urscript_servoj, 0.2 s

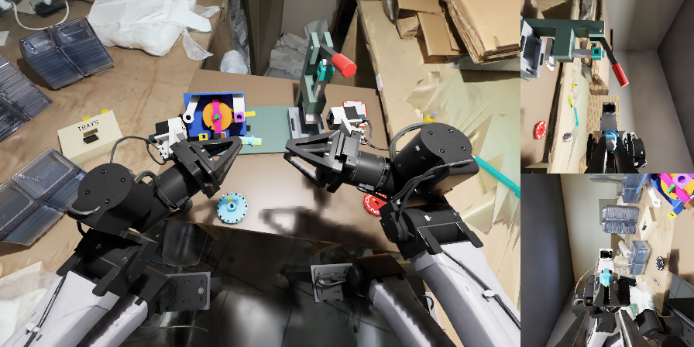R joints 4 42 29 9 -64 85, 213 -59 280, 37 93 -3, -2 -2 -100, 29. L joints -27 39 23 17 26 -93, 233 39 275, 62 -79 1, 2 3 100, 7. Camera 32 10 599, 41 -4 -91, -6 -100 1
servoj([0.0698, 0.7366, 0.5022, 0.1513, -1.1157, 1.4898]) # right
rq_move(173) # right
servoj([-0.4636, 0.6740, 0.4099, 0.2898, 0.4523, -1.6147]) # left
rq_move(235) # left

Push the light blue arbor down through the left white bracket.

servoj([0.1260, 0.7453, 0.4898, 0.2266, -0.9909, 1.5132]) # right
rq_move(170) # right
rq_move(255) # left
